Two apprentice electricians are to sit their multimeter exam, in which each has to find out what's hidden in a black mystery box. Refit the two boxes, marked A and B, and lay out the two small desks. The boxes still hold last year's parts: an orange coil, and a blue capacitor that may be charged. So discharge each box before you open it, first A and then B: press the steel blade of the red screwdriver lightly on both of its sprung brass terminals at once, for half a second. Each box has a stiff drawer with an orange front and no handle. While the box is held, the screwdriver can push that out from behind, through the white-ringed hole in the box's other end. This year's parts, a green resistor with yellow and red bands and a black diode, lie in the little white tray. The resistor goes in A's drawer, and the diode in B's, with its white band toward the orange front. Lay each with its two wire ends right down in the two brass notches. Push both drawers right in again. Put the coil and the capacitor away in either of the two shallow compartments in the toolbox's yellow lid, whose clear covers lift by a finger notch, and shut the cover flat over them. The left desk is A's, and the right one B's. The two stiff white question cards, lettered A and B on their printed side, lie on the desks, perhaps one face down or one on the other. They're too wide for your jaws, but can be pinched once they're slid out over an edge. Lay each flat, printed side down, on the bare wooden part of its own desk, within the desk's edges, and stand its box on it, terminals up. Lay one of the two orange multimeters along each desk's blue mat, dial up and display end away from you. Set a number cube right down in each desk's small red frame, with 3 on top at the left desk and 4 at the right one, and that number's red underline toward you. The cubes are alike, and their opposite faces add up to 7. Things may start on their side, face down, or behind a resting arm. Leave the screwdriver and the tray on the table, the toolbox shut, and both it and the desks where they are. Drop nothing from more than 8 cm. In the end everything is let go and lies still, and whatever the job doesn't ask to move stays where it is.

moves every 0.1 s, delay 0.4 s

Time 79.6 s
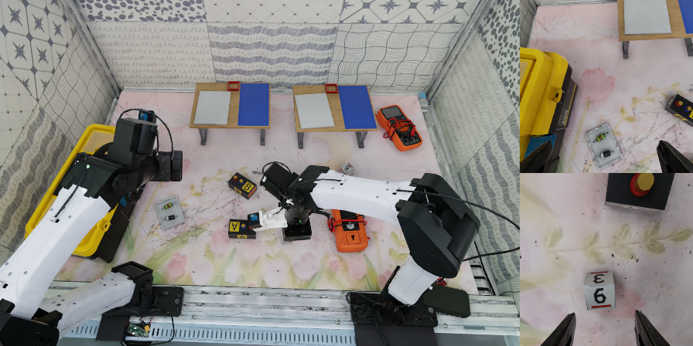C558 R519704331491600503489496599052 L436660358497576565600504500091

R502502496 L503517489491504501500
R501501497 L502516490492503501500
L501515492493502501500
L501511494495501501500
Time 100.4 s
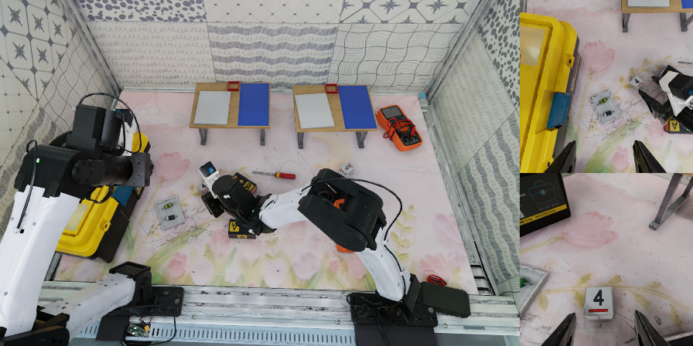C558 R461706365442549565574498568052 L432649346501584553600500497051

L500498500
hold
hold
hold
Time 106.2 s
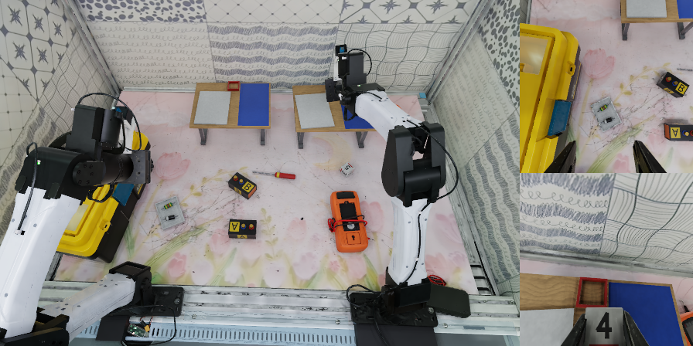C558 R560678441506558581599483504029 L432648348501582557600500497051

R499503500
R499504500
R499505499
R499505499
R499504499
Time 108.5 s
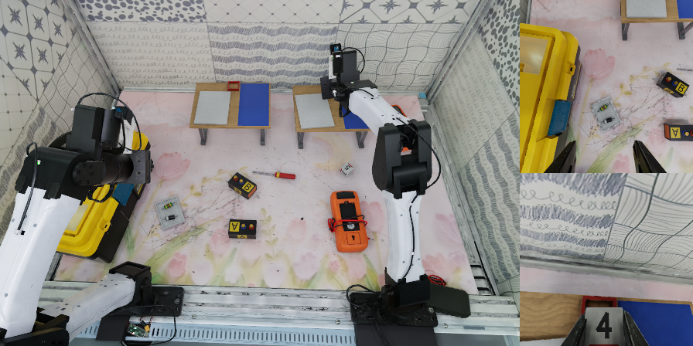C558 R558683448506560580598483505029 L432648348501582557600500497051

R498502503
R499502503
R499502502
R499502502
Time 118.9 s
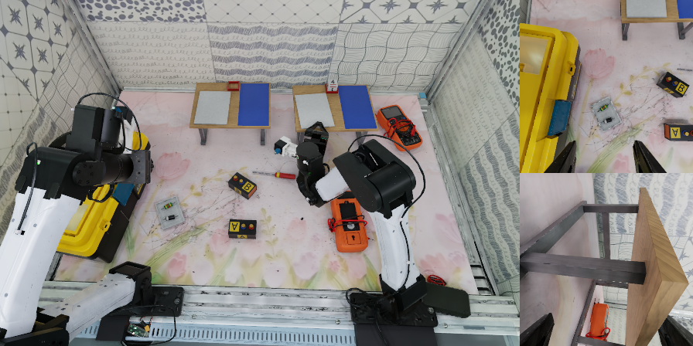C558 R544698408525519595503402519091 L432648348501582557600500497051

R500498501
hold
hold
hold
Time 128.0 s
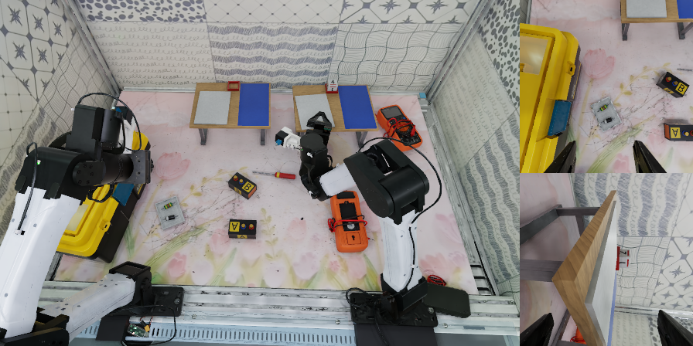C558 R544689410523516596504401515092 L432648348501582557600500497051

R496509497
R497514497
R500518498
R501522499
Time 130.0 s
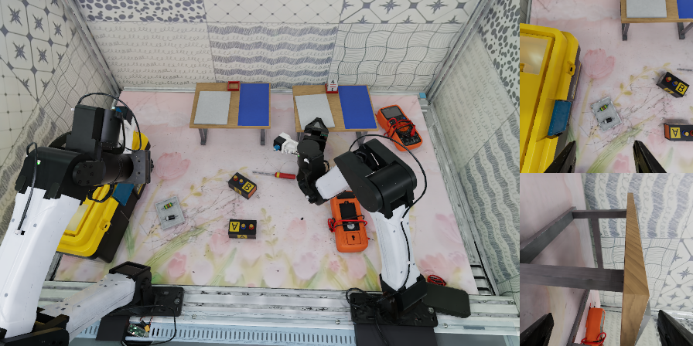C558 R543696409523516596504401516092 L432648348501582557600500497051

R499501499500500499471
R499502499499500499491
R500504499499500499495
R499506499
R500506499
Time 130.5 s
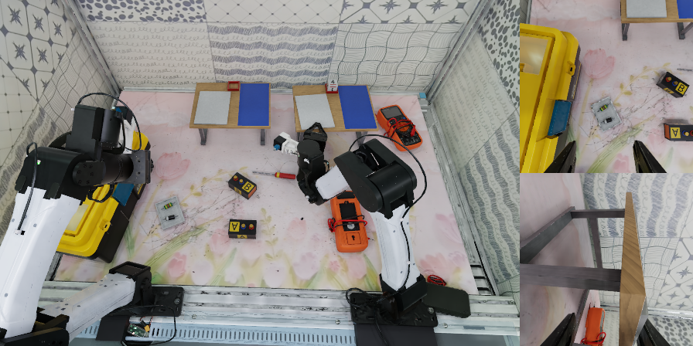C558 R543695410523515596505401515049 L432648348501582557600500497051

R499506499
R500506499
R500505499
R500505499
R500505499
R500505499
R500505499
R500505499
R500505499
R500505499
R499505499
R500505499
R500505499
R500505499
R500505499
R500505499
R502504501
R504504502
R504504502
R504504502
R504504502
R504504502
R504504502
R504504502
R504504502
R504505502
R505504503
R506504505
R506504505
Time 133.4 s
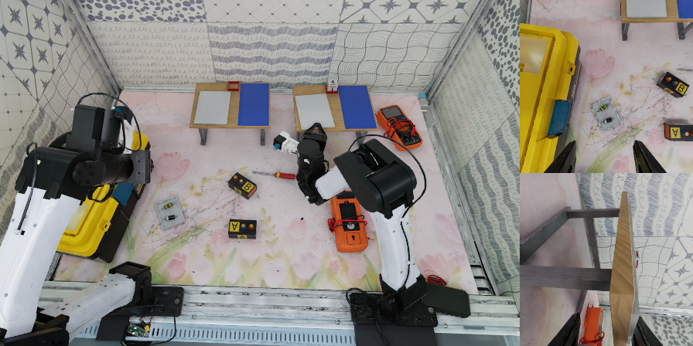C558 R543695410524514596504401514044 L432648348501582557600500497051

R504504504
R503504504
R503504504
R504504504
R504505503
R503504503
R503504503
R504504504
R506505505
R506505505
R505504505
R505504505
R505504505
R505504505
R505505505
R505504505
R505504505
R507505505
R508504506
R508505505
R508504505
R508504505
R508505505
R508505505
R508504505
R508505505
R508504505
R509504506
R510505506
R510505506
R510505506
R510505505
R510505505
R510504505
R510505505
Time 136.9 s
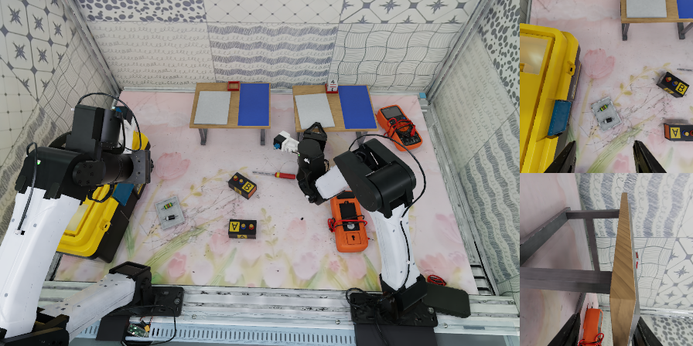C558 R543695410523514596504401514044 L432648348501582557600500497051

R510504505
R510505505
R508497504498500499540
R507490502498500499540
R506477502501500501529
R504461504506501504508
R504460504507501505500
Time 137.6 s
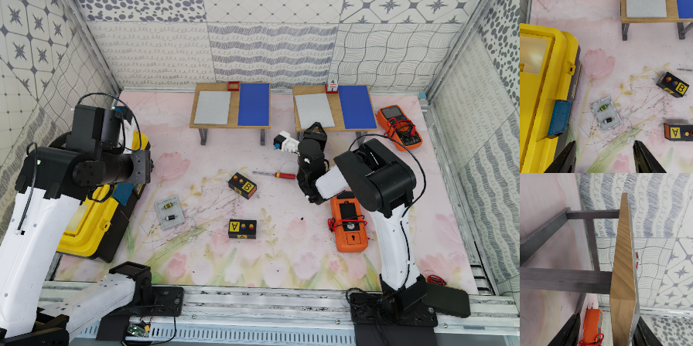C558 R543697410523517596503401517063 L432648348501582557600500497051

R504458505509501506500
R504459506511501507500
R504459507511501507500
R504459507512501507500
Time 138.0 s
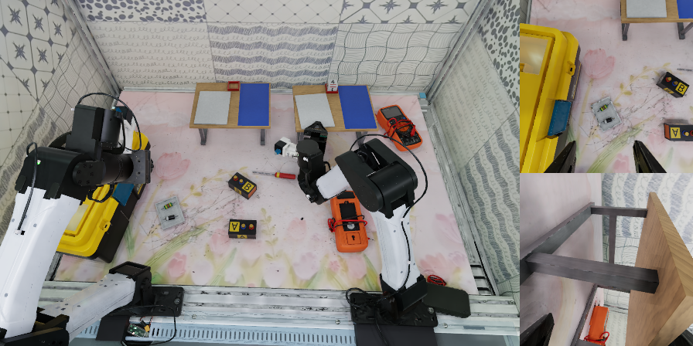C558 R544700409524524594498403525091 L432648348501582557600500497051

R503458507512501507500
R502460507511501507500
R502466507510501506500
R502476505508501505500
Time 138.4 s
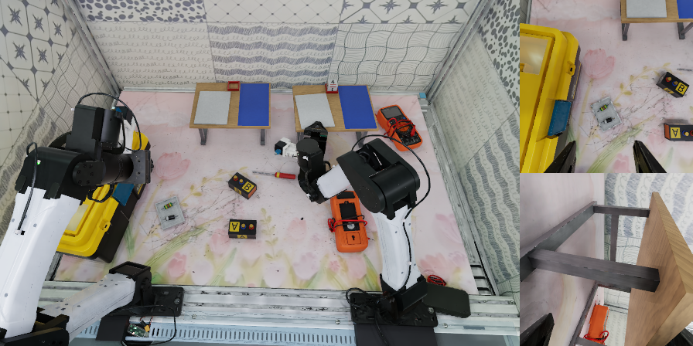C558 R544700408523525594498403526091 L432648348501582557600500497051

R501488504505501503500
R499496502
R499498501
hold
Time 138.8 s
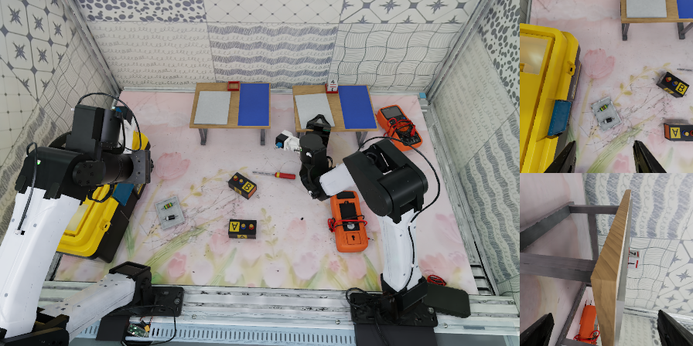C558 R545691410523518596502402518091 L432648348501582557600500497051

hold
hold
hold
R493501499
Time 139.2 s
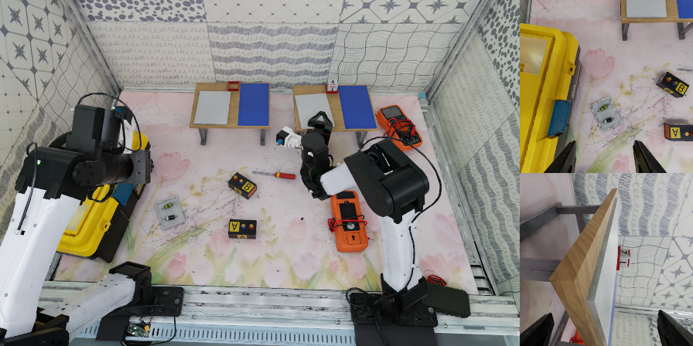C558 R545690410523516596503401516091 L432648348501582557600500497051

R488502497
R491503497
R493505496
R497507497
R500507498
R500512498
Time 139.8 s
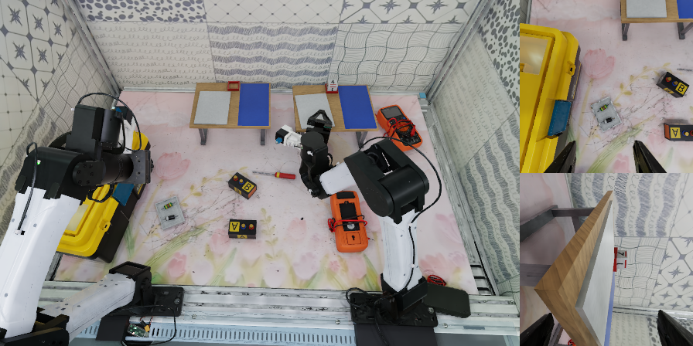C558 R543688411522515596504401514091 L432648348501582557600500497051

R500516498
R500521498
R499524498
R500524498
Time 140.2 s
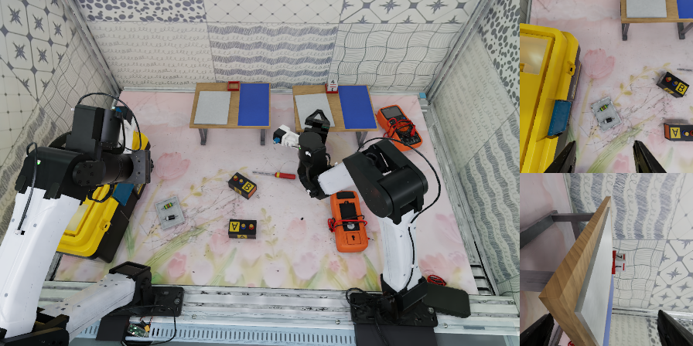C558 R543688410522515596504401514091 L432648348501582557600500497051

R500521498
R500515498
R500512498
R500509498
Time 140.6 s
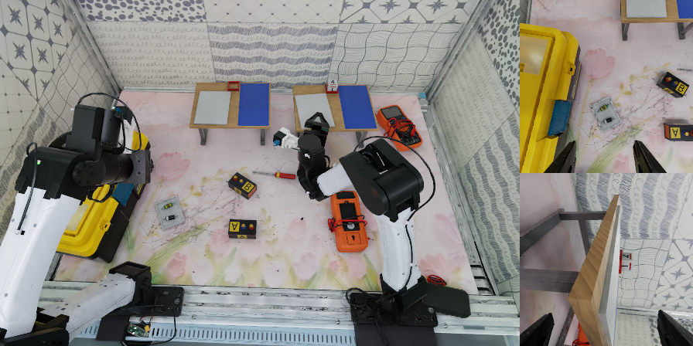C558 R543692410523516596504401516091 L432648348501582557600500497051

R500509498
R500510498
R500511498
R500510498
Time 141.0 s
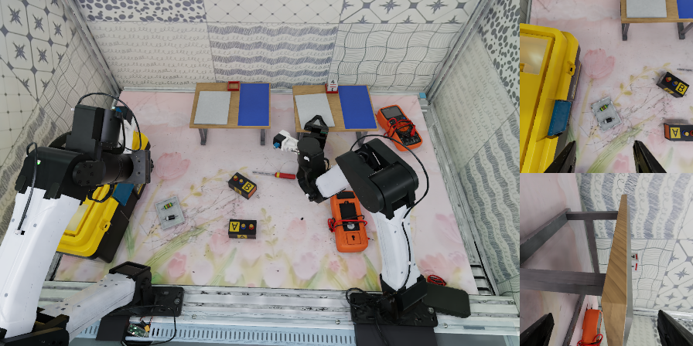C558 R543694410523515596504401515091 L432648348501582557600500497051

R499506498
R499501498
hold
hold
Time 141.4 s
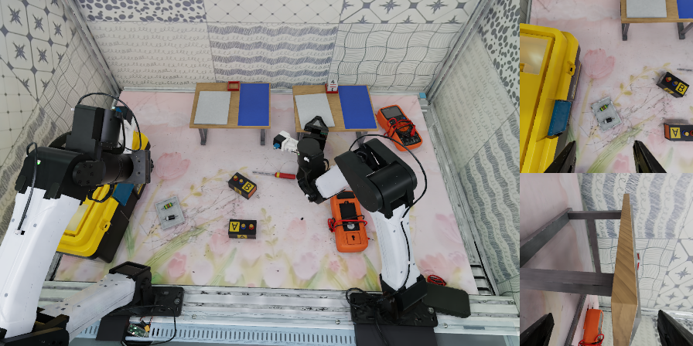C558 R543696410523516596503401516091 L432648348501582557600500497051

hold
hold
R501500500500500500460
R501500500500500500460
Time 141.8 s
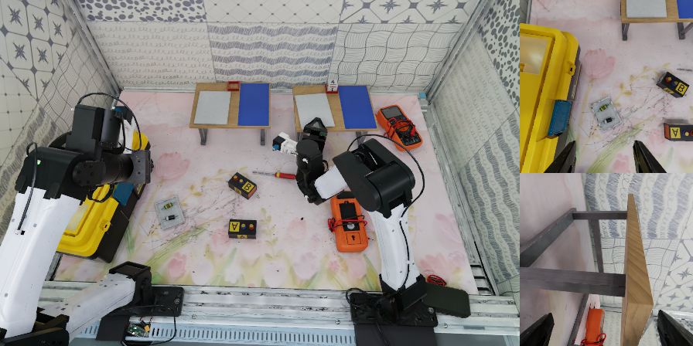C558 R543696410523516596504401516091 L432648348501582557600500497051

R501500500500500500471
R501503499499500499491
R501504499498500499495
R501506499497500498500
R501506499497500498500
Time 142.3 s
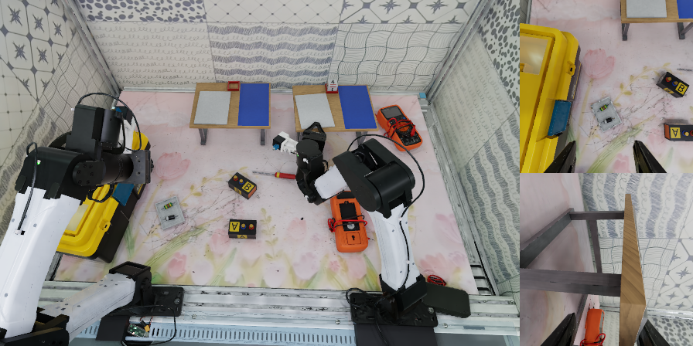C558 R543695410523514596505401513047 L432648348501582557600500497051

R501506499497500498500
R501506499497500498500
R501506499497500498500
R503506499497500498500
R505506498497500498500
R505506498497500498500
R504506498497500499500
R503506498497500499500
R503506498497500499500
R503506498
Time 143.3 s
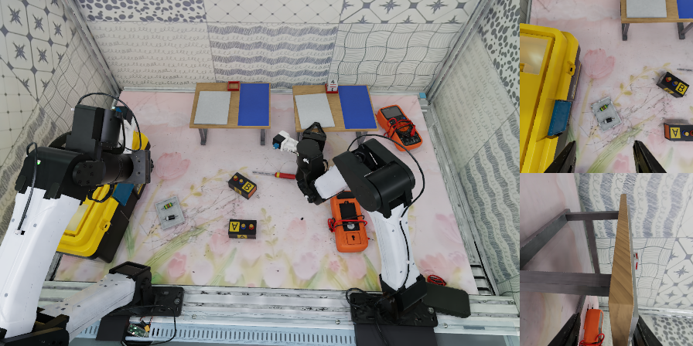C558 R543695410523514596505401513044 L432648348501582557600500497051

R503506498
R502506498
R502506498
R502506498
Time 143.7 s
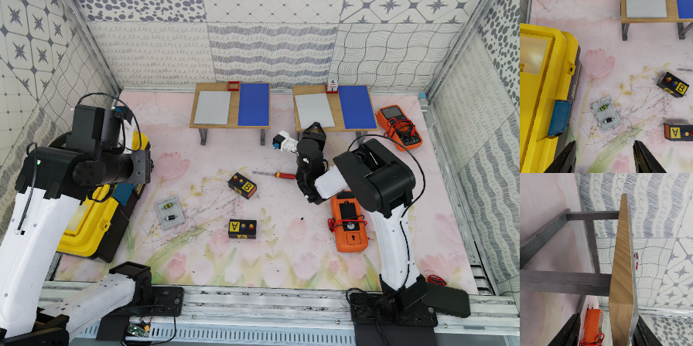C558 R543695410523514596505401514044 L432648348501582557600500497051

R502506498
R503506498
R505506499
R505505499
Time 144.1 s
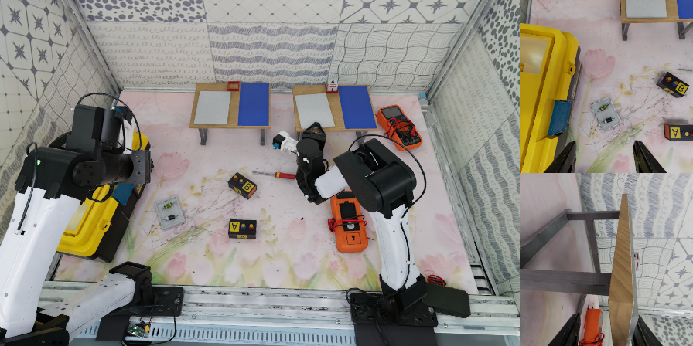C558 R543695410523515596505401514044 L432648348501582557600500497051

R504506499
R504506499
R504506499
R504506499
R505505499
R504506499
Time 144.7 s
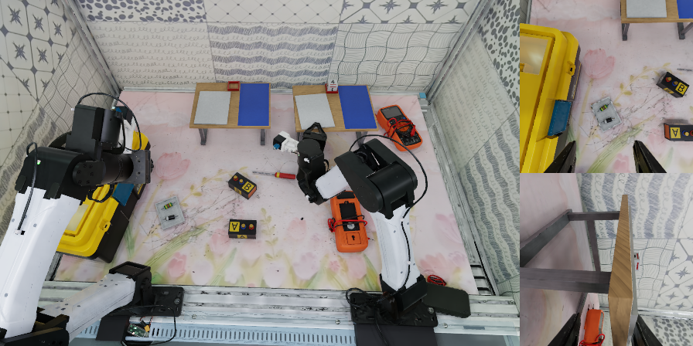C558 R543695410522515596505401515044 L432648348501582557600500497051

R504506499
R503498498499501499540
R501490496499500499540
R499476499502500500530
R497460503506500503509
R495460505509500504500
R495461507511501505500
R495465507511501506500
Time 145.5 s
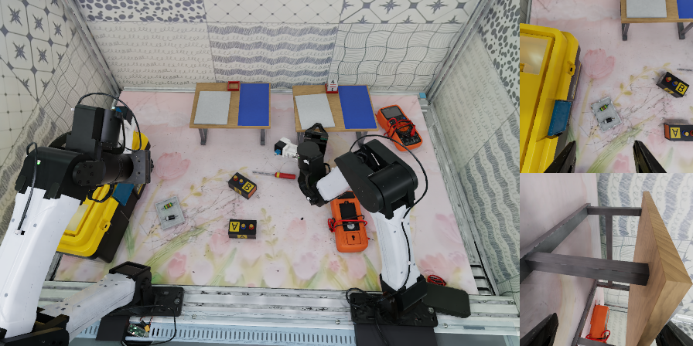C558 R544700407523523595500403524087 L432648348501582557600500497051

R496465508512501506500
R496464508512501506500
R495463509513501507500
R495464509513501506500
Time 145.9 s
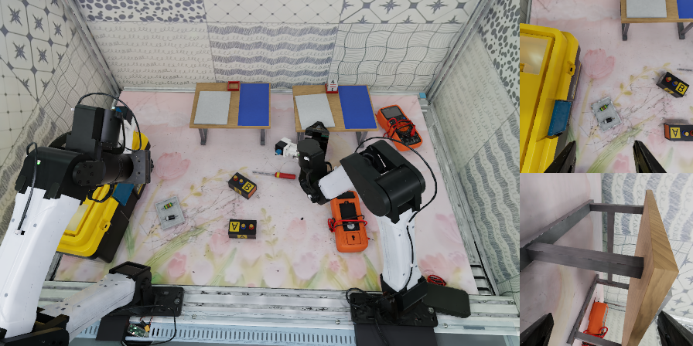C558 R545698406524525594499404527092 L432648348501582557600500497051

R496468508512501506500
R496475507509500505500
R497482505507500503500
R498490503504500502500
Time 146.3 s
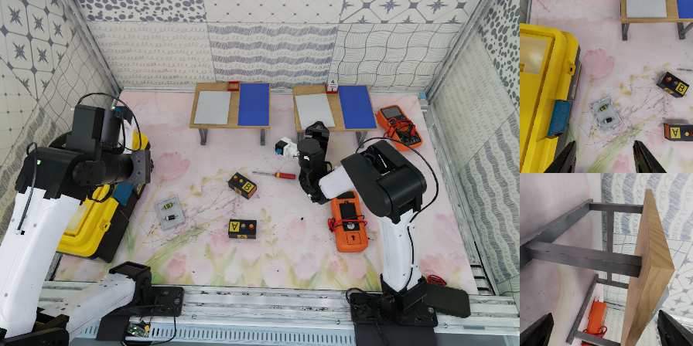C558 R545696407524524594500403524092 L432648348501582557600500497051

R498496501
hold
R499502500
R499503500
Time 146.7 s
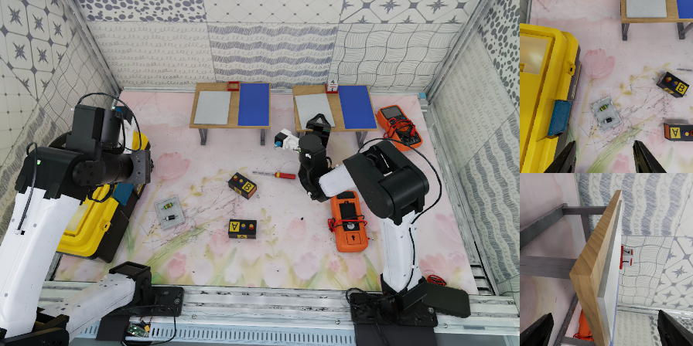C558 R544689409524516596504401516092 L432648348501582557600500497051

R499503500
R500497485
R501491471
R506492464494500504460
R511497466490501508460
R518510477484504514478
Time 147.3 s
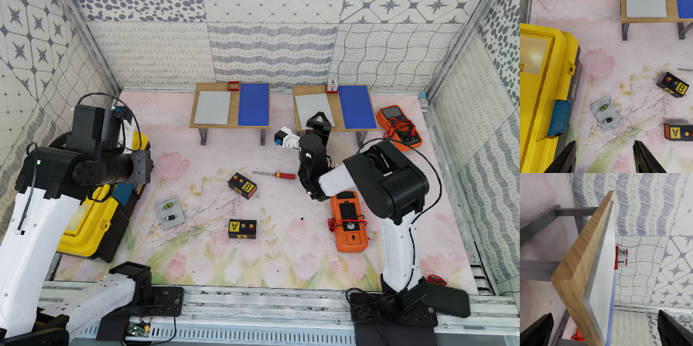C558 R544689409524516596504401515092 L432648348501582557600500497051

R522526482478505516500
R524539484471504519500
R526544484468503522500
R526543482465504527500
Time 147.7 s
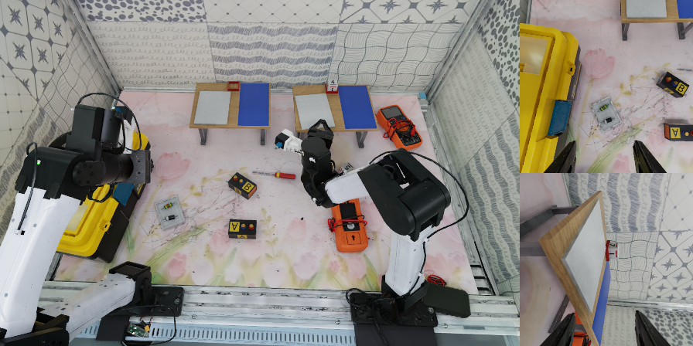C558 R544680400522519596512402516052 L432648348501582557600500497051

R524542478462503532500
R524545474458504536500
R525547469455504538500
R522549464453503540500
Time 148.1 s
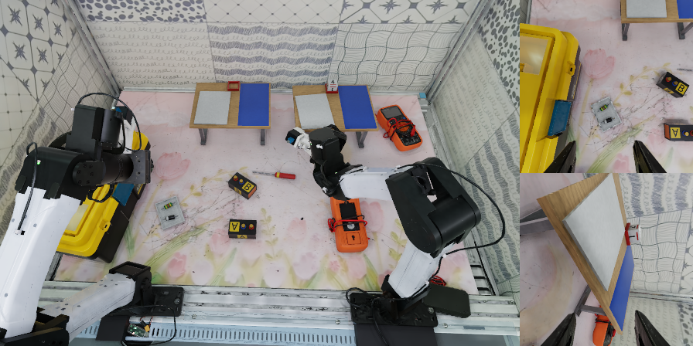C558 R553687396519547586536415538052 L432648348501582557600500497051

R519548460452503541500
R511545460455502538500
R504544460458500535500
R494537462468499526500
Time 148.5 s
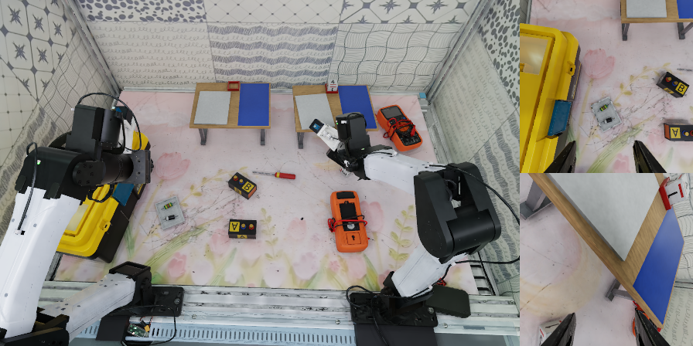C558 R564693394506573569561443555052 L432648348501582557600500497051

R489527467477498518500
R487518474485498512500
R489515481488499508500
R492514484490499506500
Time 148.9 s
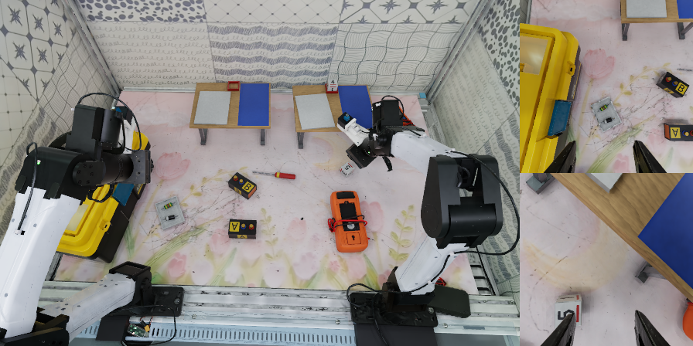C558 R571701389482588543576485564052 L432648348501582557600500497051

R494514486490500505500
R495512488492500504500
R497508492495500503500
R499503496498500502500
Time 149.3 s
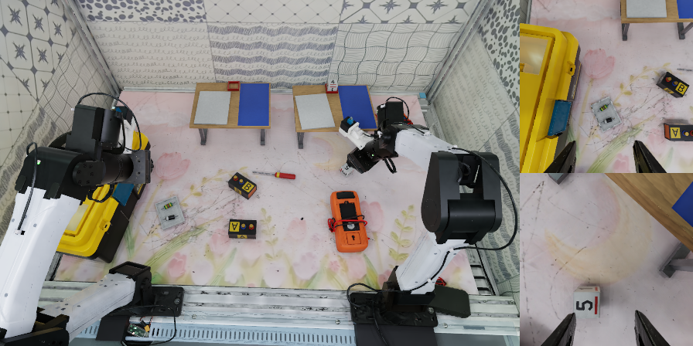C558 R569702385476590538575493565052 L432648348501582557600500497051

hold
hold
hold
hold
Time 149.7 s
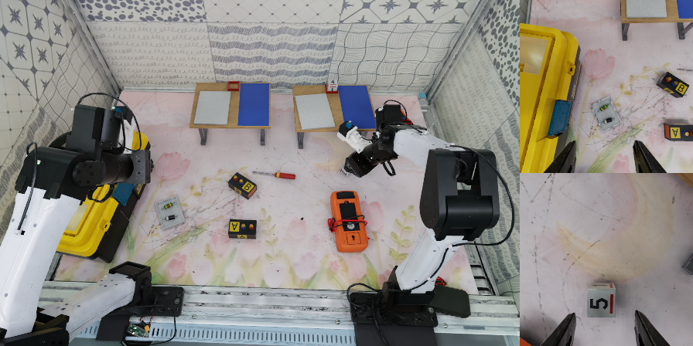C558 R568704383473591533575499566052 L432648348501582557600500497051

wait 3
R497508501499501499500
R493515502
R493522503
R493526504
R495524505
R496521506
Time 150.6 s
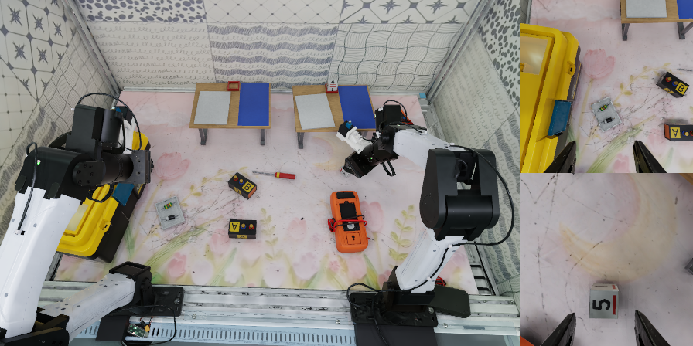C558 R568706383472591532576500565052 L432648348501582557600500497051

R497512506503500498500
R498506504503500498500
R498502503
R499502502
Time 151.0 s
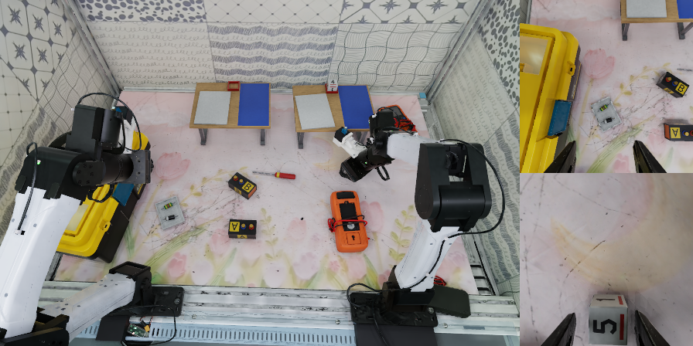C558 R566713384472591530576502565052 L432648348501582557600500497051

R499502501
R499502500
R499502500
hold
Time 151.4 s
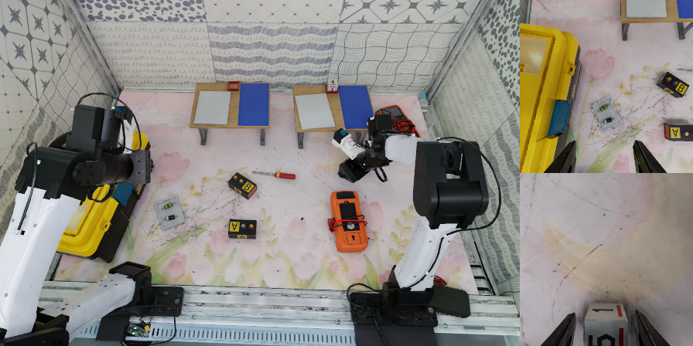C558 R566714385472590532576501565052 L432648348501582557600500497051

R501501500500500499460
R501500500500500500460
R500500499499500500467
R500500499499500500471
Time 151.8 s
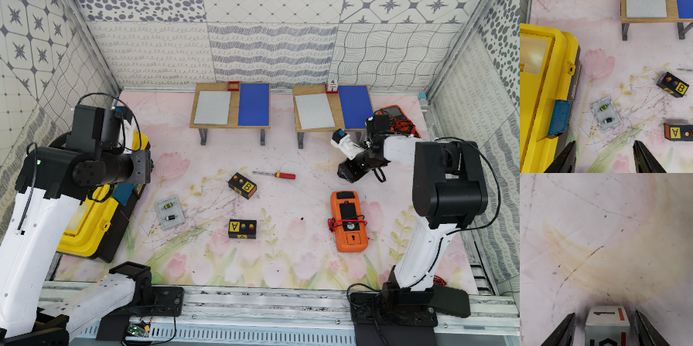C558 R565715385473591533576499565052 L432648348501582557600500497051

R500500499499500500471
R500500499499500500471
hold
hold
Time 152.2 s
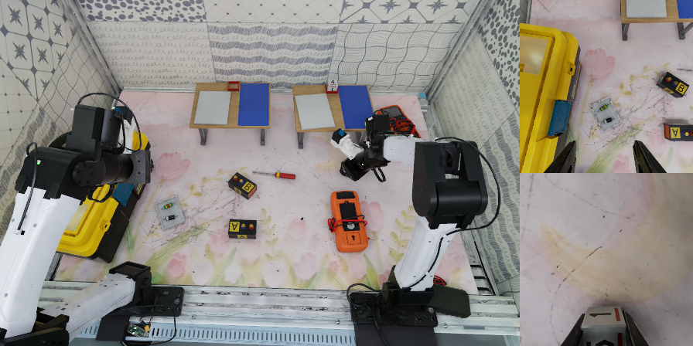C558 R565715385474591533576499565029 L432648348501582557600500497051

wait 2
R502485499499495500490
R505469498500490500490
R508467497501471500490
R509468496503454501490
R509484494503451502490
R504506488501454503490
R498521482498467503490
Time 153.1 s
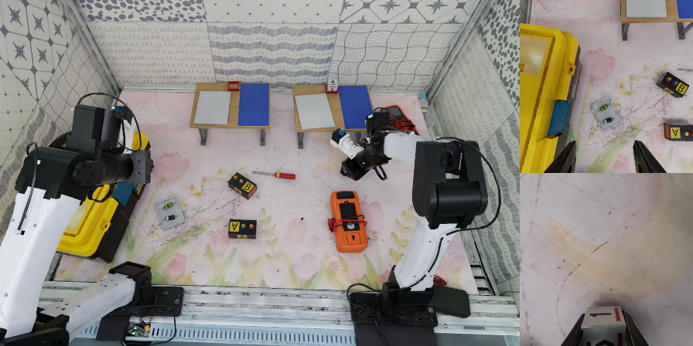C558 R566711384472592527570500571029 L432648348501582557600500497051

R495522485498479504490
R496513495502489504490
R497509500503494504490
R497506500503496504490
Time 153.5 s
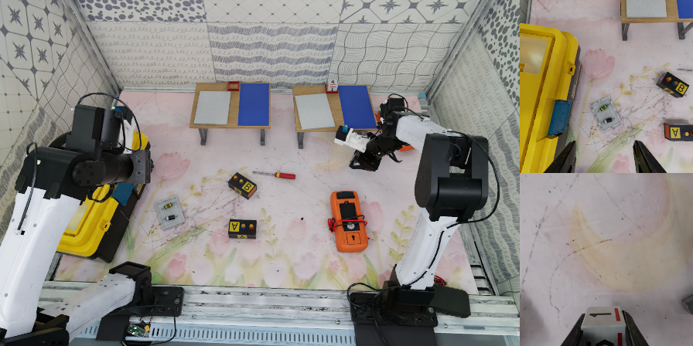C558 R570711384464592515536499593029 L432648348501582557600500497051

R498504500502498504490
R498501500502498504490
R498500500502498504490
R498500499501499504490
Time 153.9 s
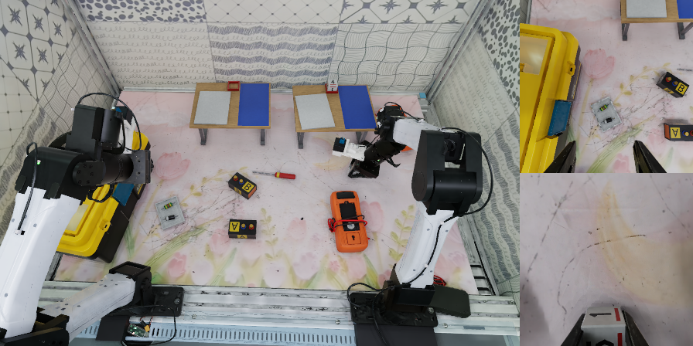C558 R570715382463592511529500596029 L432648348501582557600500497051

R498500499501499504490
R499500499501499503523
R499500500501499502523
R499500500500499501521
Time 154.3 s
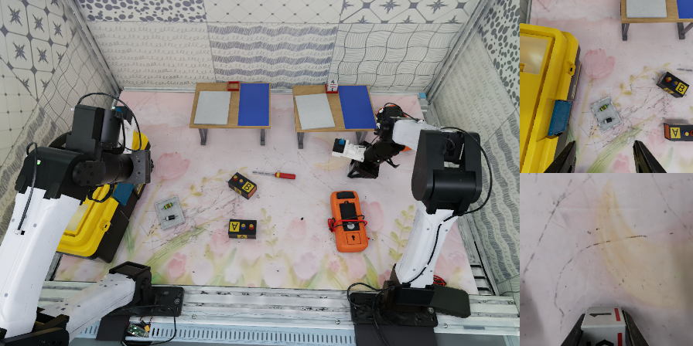C558 R569715383462592511528500596029 L432648348501582557600500497051

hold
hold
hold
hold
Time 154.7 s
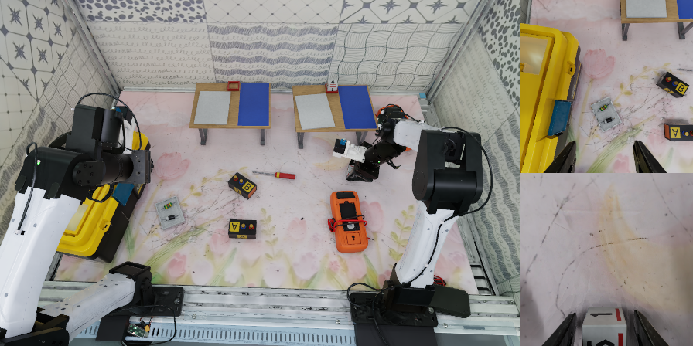C558 R569715383459591512527500596051 L432648348501582557600500497051

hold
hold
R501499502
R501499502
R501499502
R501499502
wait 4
